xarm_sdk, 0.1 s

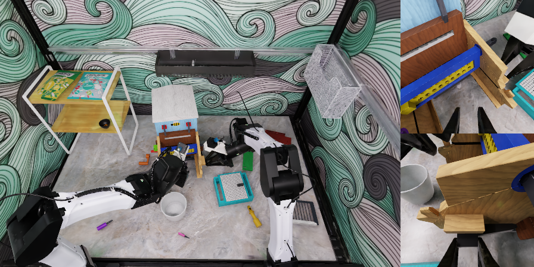R 386 -92 109, -12 84 -54, 99 15 1, 22. L 336 7 170, 80 -30 -52, -42 -90 -13, 22. Camera -124 -68 885, 65 1 -76, 1 -100 0
right.set_servo_cartesian([386.3, -91.7, 108.6, 179.1, -57.6, 99.4])
right.set_gripper_position(204)
left.set_servo_cartesian([335.8, 6.6, 170.1, -166.2, -57.4, -36.7])
left.set_gripper_position(198)

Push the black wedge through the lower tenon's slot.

right.set_servo_cartesian([390.4, -90.9, 109.3, 177.0, -56.4, 101.7])
right.set_gripper_position(0)
left.set_servo_cartesian([335.7, 6.7, 170.1, -166.2, -57.4, -36.7])
left.set_gripper_position(199)
